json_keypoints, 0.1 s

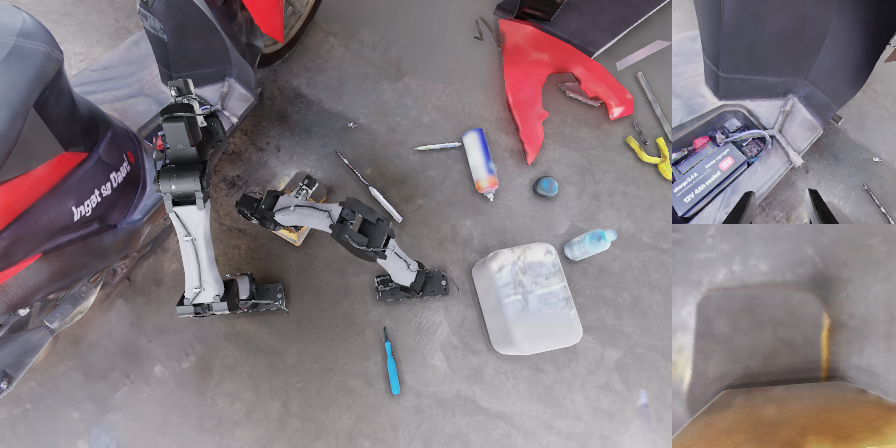R 244 70 54, 44 -28 -85, -64 -76 -9, 15. L 336 236 426, 83 1 -56, 9 -99 12, 32. Camera -164 -5 1298, 27 -2 -96, -8 -100 0
{"right": {"points": [190.9, 102.9, 156.2, 255.6, 83.2, 55.5, 232.9, 56.2, 52.4]}, "left": {"points": [237.2, 234.2, 494.0, 338.8, 209.9, 429.3, 333.9, 261.4, 423.3]}}

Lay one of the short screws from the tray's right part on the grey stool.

{"right": {"points": [193.5, 104.4, 134.5, 257.2, 82.6, 33.6, 234.8, 55.8, 31.3]}, "left": {"points": [237.2, 234.2, 494.0, 338.8, 209.8, 429.4, 333.9, 261.5, 423.3]}}
